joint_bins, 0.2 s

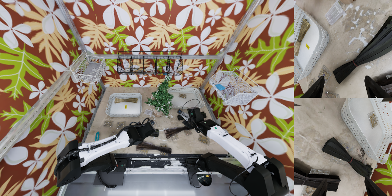R joints 18 66 41 -30 18 -37, 296 -258 124, 62 -12 -78, 58 -60 55, 62. L joints -59 74 49 -43 -32 0, 216 114 125, 61 1 -79, -65 -56 -51, 63. Camera -47 67 800, 63 0 -78, 0 -100 0

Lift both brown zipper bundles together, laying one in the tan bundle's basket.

133 136 141 106 124 114 174 118 143 147 111 142 136 173
